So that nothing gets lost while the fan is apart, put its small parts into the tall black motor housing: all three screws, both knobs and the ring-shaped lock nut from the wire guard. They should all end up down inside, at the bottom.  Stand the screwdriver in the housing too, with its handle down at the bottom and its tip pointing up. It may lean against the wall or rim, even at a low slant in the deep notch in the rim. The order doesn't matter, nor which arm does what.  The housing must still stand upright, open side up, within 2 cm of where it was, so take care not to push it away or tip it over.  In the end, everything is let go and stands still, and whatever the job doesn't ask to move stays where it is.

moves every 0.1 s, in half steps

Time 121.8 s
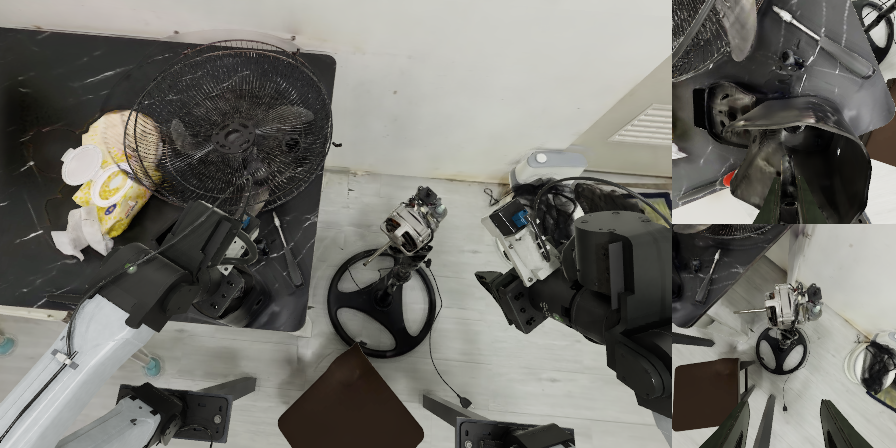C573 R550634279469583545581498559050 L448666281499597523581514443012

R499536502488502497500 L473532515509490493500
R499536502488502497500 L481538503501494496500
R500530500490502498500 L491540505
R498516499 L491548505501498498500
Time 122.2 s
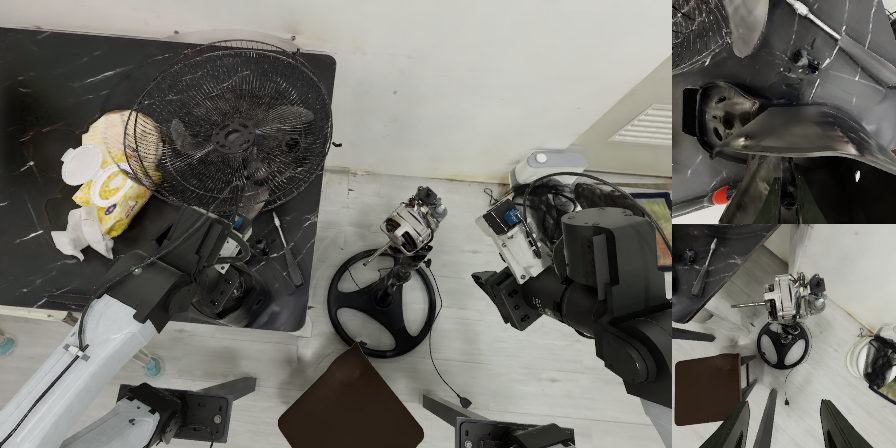C573 R550638279470586542581500558050 L446675282500597524583513446012

R498506499 L493530501
L496524499495502502500
L501524498492504503500
L501526496490504504500
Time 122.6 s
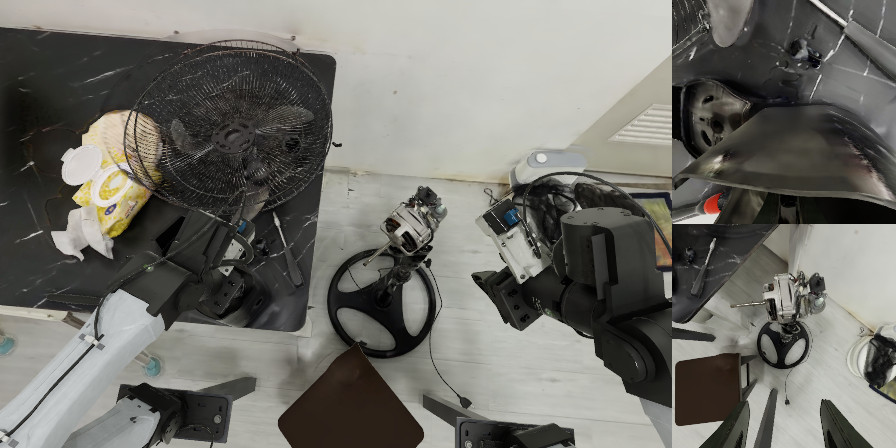C573 R551638279471586542582500558050 L445681282498598521583513445012

L501520496492504503500
L501514498495502502500
L501512498495502502500
L501514498493502501500
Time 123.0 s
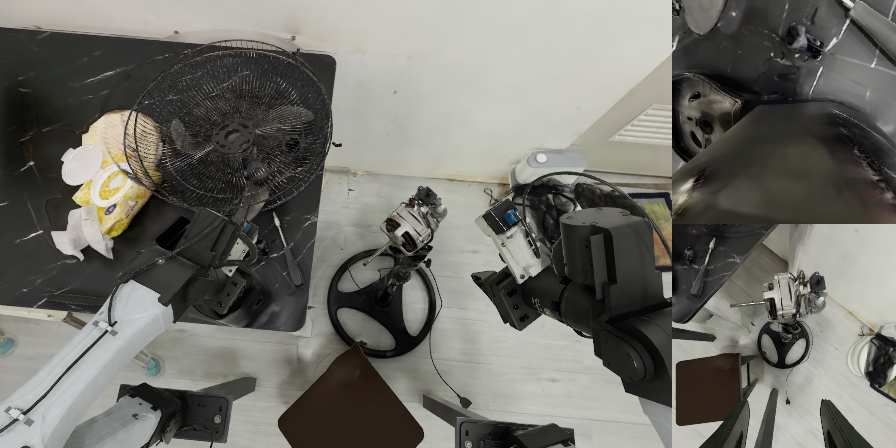C573 R551639279471586541582500558050 L445684281496599516582512445012

L501514498493502501500
L501512498495502502500
L500508500
hold
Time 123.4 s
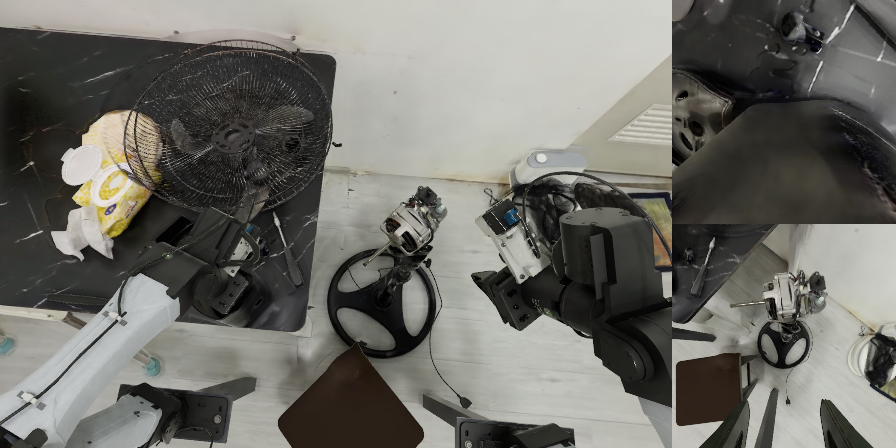C573 R551639279471586541582500557050 L445687280495599513582511444012

hold
hold
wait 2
L501498503500502500514
L501498503500500500511
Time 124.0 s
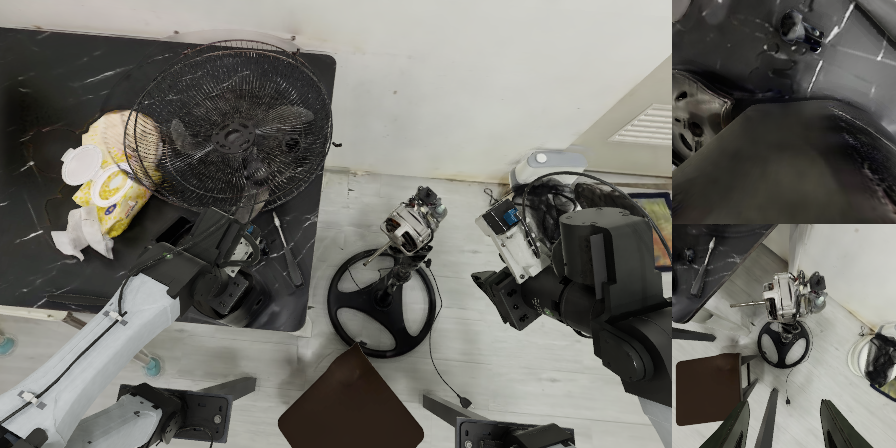C573 R551639279471586541582500557050 L445687280495599513582511443020

L501498503500500500506
hold
hold
hold
